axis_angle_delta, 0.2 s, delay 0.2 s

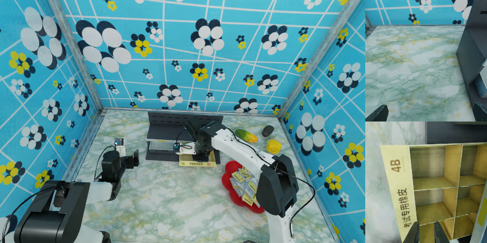R 368 -31 104, 22 6 -97, 97 -2 22, 16. L 388 304 82, 92 2 -40, 2 -100 1, 93. Camera -51 45 797, 67 0 -74, 3 -100 3

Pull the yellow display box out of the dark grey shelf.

right position: 4.7 -0.7 -0.9; rotation: 0.71 0.69 0.15 18.2; gripper: 1.5
left position: 0.0 0.0 0.0
